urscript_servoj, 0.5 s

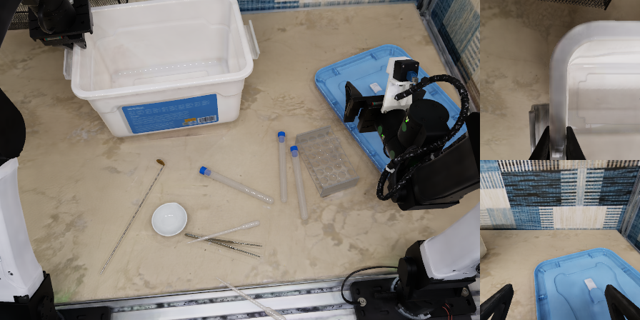R joints -2 88 12 70 -4 2, 368 -305 126, 99 4 -12, 3 -100 -3, 94. L joints -6 125 129 -75 -2 -11, 490 253 171, 30 0 -95, 7 -100 2, 15. Camera -119 -1 714, 51 -5 -86, -9 -100 0
servoj([-0.0331, 1.5350, 0.2042, 1.2303, -0.0702, 0.0264]) # right
rq_move(0) # right
servoj([-0.1073, 2.1883, 2.2577, -1.3080, -0.0404, -0.1913]) # left
rq_move(214) # left

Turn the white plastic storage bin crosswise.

servoj([-0.1103, 2.1957, 2.2689, -1.3106, -0.0624, -0.1908]) # left
rq_move(131) # left
